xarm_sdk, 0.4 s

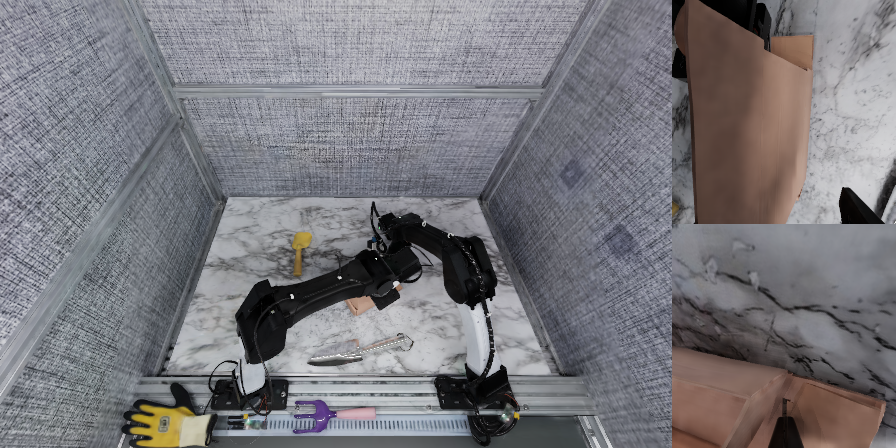R 346 -92 15, -22 24 -95, 48 -82 -32, 0. L 241 -50 144, 36 -13 -92, -82 -52 -24, 60. Camera -124 72 881, 64 0 -77, 0 -100 0
right.set_servo_cartesian([346.0, -92.3, 14.8, -161.5, 3.6, 31.9])
right.set_gripper_position(0)
left.set_servo_cartesian([241.0, -50.1, 144.2, -165.2, -17.3, -61.8])
left.set_gripper_position(551)

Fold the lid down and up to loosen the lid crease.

right.set_servo_cartesian([349.0, -95.1, 8.2, -162.7, 3.8, 30.9])
left.set_servo_cartesian([240.1, -43.9, 161.6, -174.9, -18.7, -61.9])
